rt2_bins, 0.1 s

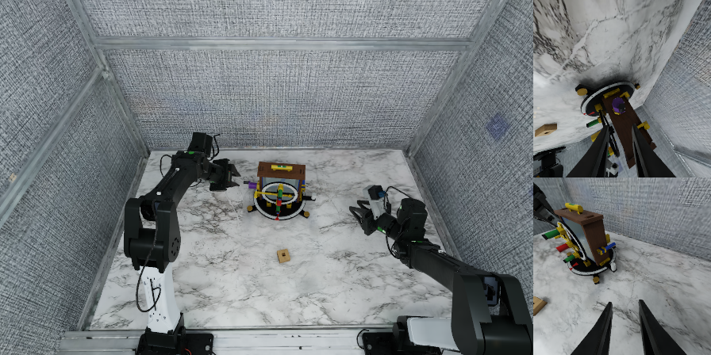R 367 -229 139, 77 52 -36, 56 -83 0, 33. L 475 159 138, 32 -57 -75, 90 -6 44, 31. Camera -119 60 885, 63 0 -78, -1 -100 0

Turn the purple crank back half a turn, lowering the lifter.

0 128 128 128 128 128 128 164 128 128 128 128 128 128 170
